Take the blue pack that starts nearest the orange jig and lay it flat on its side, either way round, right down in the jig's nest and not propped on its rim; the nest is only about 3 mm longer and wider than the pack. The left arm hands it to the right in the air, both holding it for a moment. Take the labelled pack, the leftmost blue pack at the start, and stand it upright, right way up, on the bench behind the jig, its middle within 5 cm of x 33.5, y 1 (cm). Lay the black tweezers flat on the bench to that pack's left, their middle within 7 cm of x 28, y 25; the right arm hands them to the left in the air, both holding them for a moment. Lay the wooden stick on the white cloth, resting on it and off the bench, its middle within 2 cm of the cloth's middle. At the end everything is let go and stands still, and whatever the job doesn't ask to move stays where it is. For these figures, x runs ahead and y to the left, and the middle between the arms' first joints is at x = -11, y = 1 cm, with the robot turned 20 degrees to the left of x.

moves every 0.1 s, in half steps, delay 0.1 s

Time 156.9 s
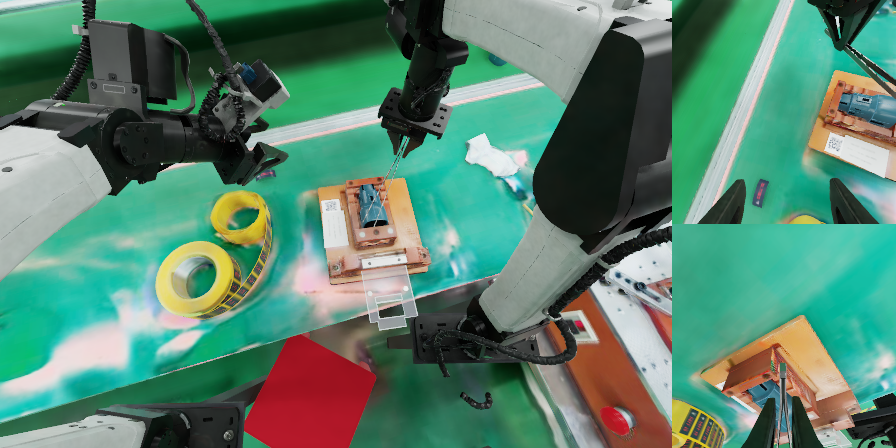C568 R531613333492599487589501453011 L481594325561565545551511415058

R368466551494594529490
R390468546496578525490
R410470539500562522490
R441474521499542515490 L521518511
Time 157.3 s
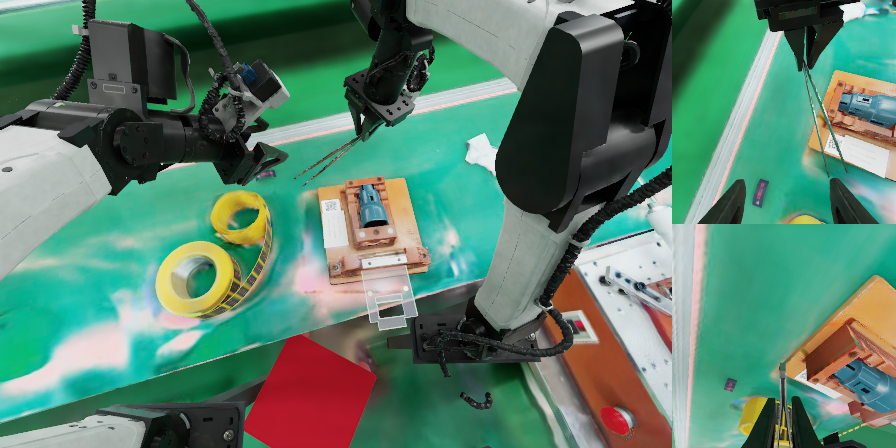C568 R516612340479597491563507423011 L481595325561565545551511415058

R460476513501526512490 L542536524
R469476508502514510490 L553550537
R469478507502508510490 L548552546
R470478505502506510490 L535538550506492501500
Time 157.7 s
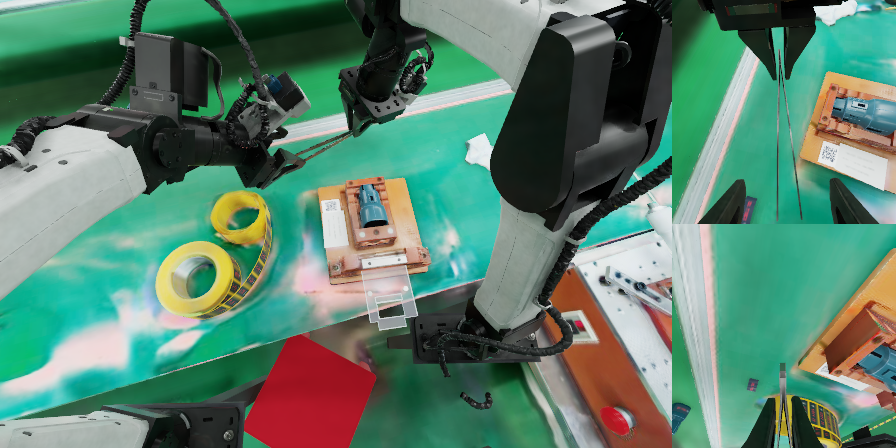C568 R513611341476597494553508416011 L489601326563566540547508412058

R472478506502504510490 L527524552510490503500
R476480503503502508490 L514504543511490501500
R484488501 L504488536511490501500
R494496499 L497478532512490499500
